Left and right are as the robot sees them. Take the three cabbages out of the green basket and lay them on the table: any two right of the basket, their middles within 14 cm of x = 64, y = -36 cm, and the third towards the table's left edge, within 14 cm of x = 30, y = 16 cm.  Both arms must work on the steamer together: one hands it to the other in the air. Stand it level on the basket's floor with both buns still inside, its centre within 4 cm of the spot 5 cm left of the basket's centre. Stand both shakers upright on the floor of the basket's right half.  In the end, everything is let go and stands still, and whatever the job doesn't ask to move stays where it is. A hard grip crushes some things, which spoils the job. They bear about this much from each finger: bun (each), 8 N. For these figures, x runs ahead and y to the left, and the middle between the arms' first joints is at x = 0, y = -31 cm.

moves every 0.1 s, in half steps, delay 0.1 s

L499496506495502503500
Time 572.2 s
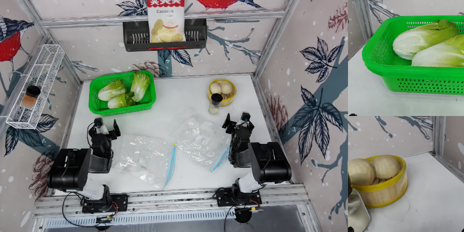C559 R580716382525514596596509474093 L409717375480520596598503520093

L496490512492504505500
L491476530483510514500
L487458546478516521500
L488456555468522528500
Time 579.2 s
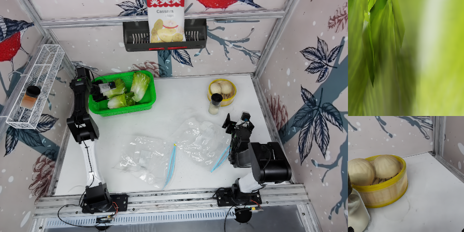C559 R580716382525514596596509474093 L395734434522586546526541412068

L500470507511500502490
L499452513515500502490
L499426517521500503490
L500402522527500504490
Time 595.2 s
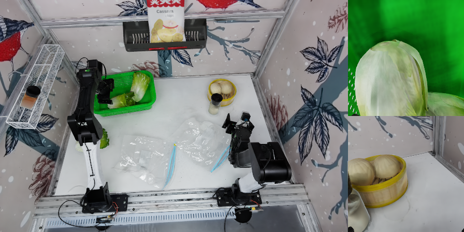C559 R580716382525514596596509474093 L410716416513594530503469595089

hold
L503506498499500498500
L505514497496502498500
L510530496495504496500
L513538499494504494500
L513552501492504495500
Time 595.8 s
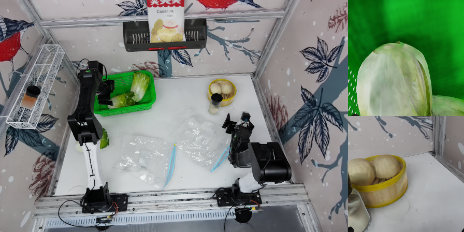C559 R580716382525514596596509474093 L410721415514595527503472596089

L514550510495504496500
L515548516496504498500
L516550518495504496500
L517542520496504498500
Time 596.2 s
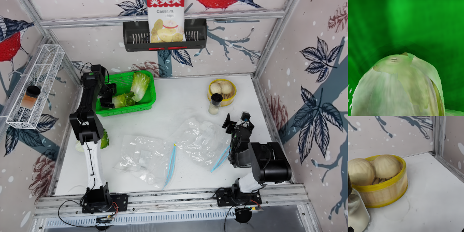C559 R580716382525514596596509474093 L411729416514596523503476597089

L516528521
L517522515
L516514511
L512506507
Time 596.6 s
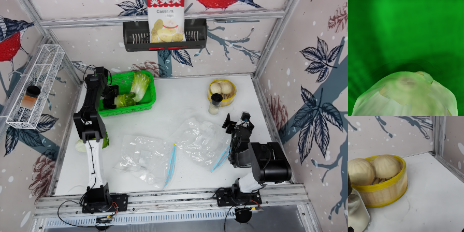C559 R580716382525514596596509474093 L411733419515596523503476597089

L510504505
L509502504
L509498504
L509496504
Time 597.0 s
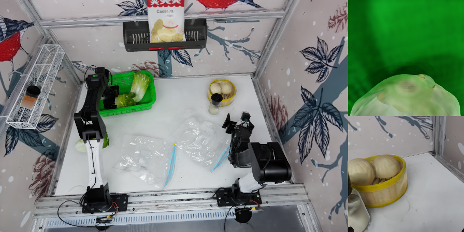C559 R580716382525514596596509474093 L412734419515596523504477597089

L509496504
L509496504501502497460
L507496503501502497460
L507496503501500497460
L506496501501500497460
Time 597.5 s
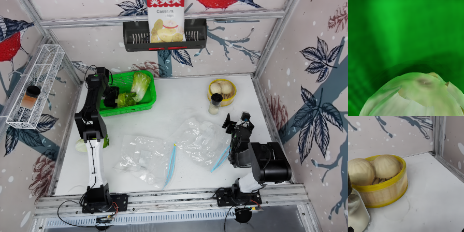C559 R580716382525514596596509474093 L412734419515596522504477597069

L506496501501500497460
L506496501501502497460
L500490500
L496484500503500501490
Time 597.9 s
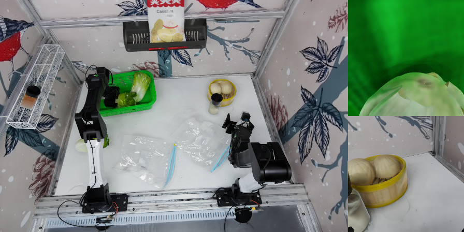C559 R580716382525514596596509474093 L413734419516596522504477597069

L484468501506500501490
L474452500510500501490
L466430498514500500490
L461410499517498501490
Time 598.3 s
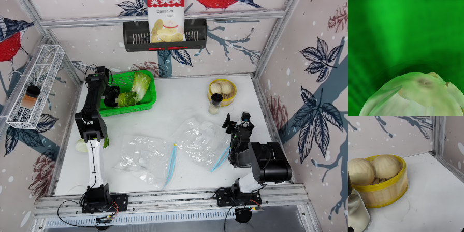C559 R580716382525514596596509474093 L413733419517596522505477597069

L479398497522494493490
L502390499525492487490
L538386497528492480490
L560388502533490477490
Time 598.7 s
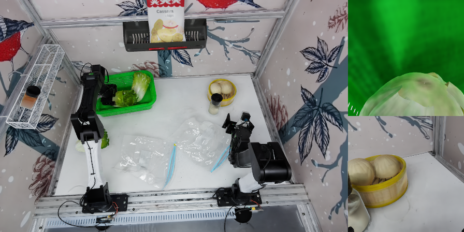C559 R580716382525514596596509474093 L413724418522593528501471596069

L569392501536490479490
L576388504541492483490
L560396512542492487490
L539406516540492491490
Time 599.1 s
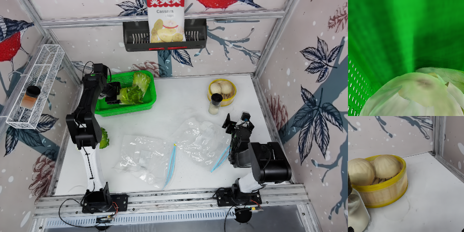C559 R580716382525514596596509474093 L425715415530587538496461592069

L512430519530492495490
L498450515522492498490
L489460512516494499490
L487462506513494501490
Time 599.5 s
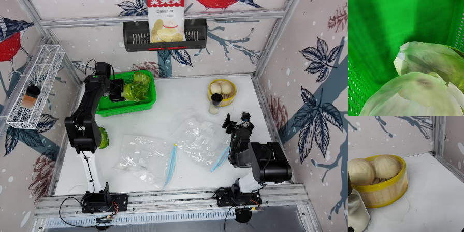C559 R580716382525514596596509474093 L429711417531584545494454589069

L486460504513496501490
L488460503513496501490
L488462503513496501490
L489470502508496502490
